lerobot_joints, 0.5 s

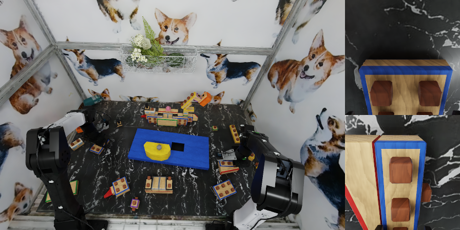R joints -16 98 63 -53 0 -104, 295 -383 46, 3 -2 -100, 100 1 3, 35. L joints 9 121 90 -58 0 27, 393 363 27, 1 0 -100, -31 -95 0, 83. Camera -49 -51 803, 65 0 -76, 2 -100 2
{"right_j1.pos": -16.1, "right_j2.pos": 98.0, "right_j3.pos": 63.3, "right_j4.pos": -53.0, "right_j5.pos": -0.1, "right_j6.pos": -104.5, "right_grip.pos": 38, "left_j1.pos": 9.0, "left_j2.pos": 121.3, "left_j3.pos": 90.1, "left_j4.pos": -58.4, "left_j5.pos": -0.2, "left_j6.pos": 26.9, "left_grip.pos": 90}

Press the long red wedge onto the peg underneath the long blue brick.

{"right_j1.pos": -15.8, "right_j2.pos": 98.1, "right_j3.pos": 63.6, "right_j4.pos": -53.7, "right_j5.pos": 0.9, "right_j6.pos": -104.1, "right_grip.pos": 39, "left_j1.pos": 8.9, "left_j2.pos": 122.3, "left_j3.pos": 88.9, "left_j4.pos": -56.9, "left_j5.pos": -0.1, "left_j6.pos": 26.8, "left_grip.pos": 91}
